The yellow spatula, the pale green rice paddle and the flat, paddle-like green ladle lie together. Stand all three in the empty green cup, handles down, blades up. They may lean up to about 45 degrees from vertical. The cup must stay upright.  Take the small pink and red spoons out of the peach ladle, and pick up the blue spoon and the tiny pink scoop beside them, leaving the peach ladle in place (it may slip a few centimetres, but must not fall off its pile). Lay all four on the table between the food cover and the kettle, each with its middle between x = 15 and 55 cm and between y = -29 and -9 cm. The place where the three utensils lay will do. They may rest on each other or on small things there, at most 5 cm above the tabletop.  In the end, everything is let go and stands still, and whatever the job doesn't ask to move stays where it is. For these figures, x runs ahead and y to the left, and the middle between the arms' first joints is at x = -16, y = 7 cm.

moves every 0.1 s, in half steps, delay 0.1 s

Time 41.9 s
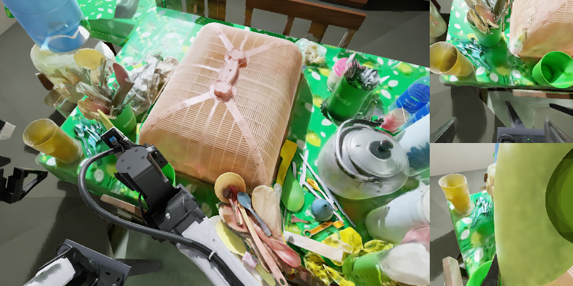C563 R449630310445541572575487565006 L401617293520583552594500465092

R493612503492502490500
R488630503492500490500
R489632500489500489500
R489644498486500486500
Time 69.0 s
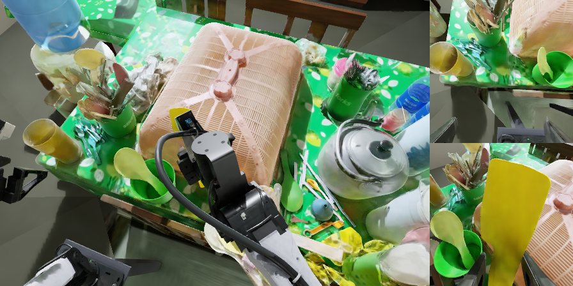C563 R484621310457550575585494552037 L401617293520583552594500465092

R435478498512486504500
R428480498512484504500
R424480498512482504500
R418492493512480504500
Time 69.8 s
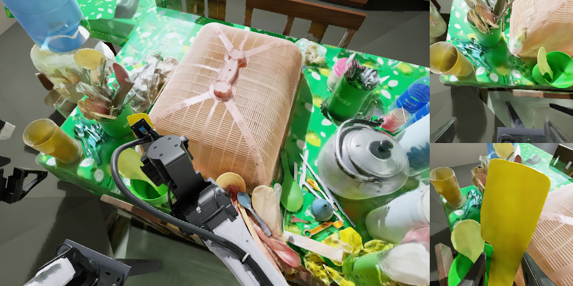C563 R463627311447547571576490564037 L401617293520583552594500465092

R463492493507488506500
R466492490507488506500
R468490489507488506500
R472488489507490506500
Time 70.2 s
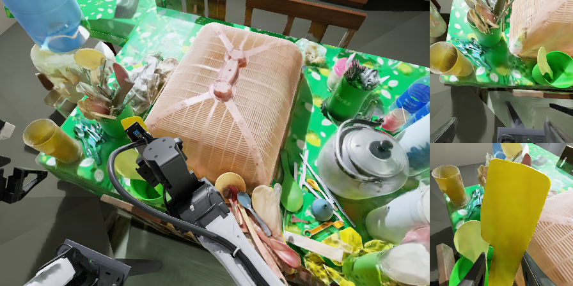C563 R460629311444546569574489567037 L401617293520583552594500465092

R476494488504492505500
R476498488503492503500
R475502486501492504500
R476504488501492504500
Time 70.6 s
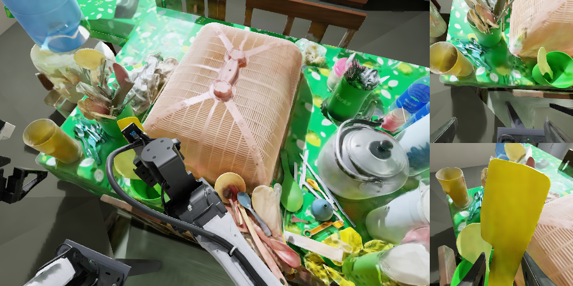C563 R458629311442545569573489568037 L401617293520583552594500465092

R479498489501492504500
R482496488503494503500
R485492489503494503500
R487488488503494503500
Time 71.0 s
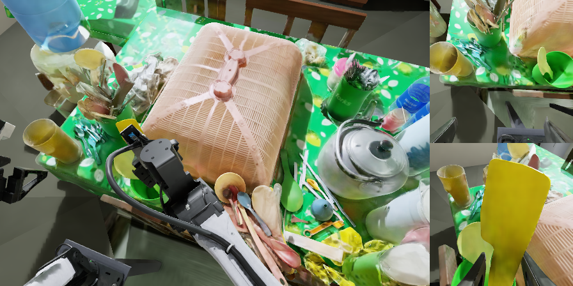C563 R456631311441545568571489569037 L401617293520583552594500465092

R487490488503494503500
R487490488501496504500
R489490487501496504500
R489490487501496504500
R489490487501496504500
R489490487501496504500
R489490487503496503500
R489490487501496504500
R489490487501496504500
R489490487501496504500
R487504488501496504500
R485516489503496503500
R485550489
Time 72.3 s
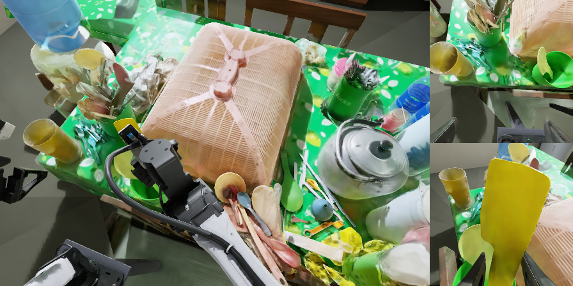C563 R455630311440543568571489569037 L401617293520583552594500465092

R485578489
R485594489
R485602489496498500500
R489600489
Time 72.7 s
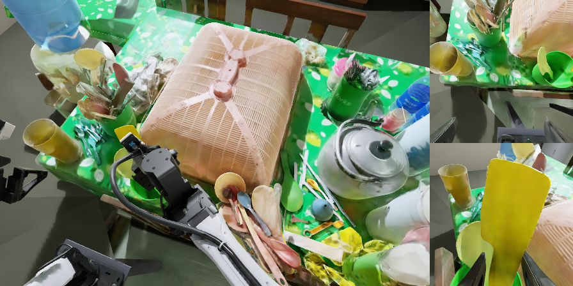C563 R453640311439540568571489570037 L401617293520583552594500465092

R491590488
R494564490
R496552489
R496542489
